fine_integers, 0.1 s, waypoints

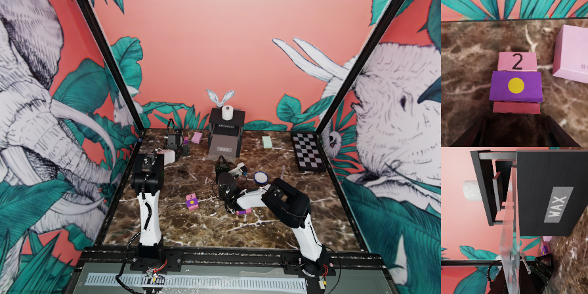R 409 53 150, 99 10 -1, -1 -1 -100, 8. L 579 294 16, 74 1 -67, 0 -100 -1, 69. Camera -115 53 863, 64 1 -77, 2 -100 1
40885,5343,15001,-12668,11359,-11375,815,57919,29362,1560,-28665,109,-12629,6891

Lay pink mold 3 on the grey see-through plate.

40930,5307,14974,-12682,11365,-11372,0,52927,28858,7807,-29203,-856,-12088,6964
